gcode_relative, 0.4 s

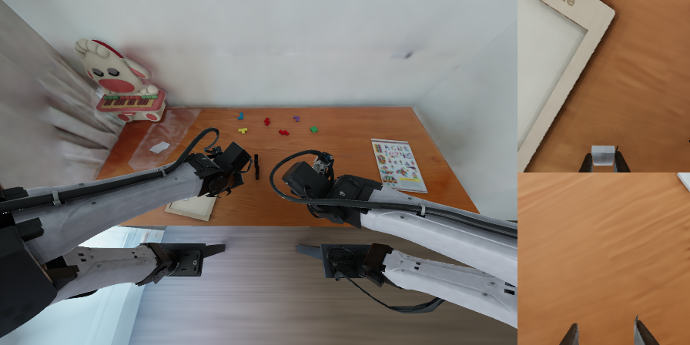R 246 -138 87, 55 -8 -83, -36 -92 -15, 37. L 272 128 50, 35 3 -94, 32 -94 9, 13. Camera 68 15 564, 42 1 -91, 1 -100 -1

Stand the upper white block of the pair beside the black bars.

T1 G91 G1 X1.8 Y-44.2 Z-6.1 A4.8 B14.3 C-5.8 S35.9
T2 G91 G1 X-13.3 Y-29.3 Z-4.0 A5.0 B-11.8 C-4.4 S0.0
